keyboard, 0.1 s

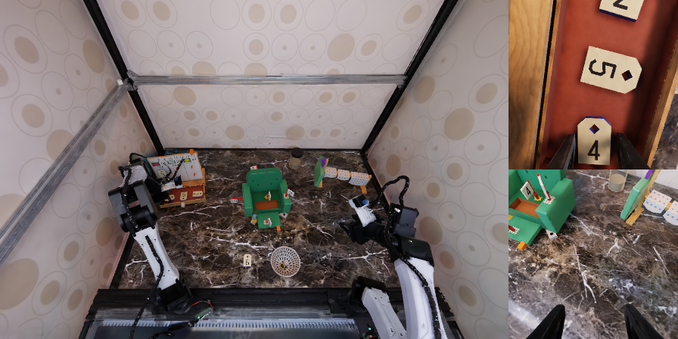R 342 707 347, -34 67 66, 88 -1 47, 55. L -398 863 542, 27 95 15, 37 5 -93, 41. Camera 884, 0 77 64, 100 -1 0

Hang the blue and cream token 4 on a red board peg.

L> a1 f2 s1 x4
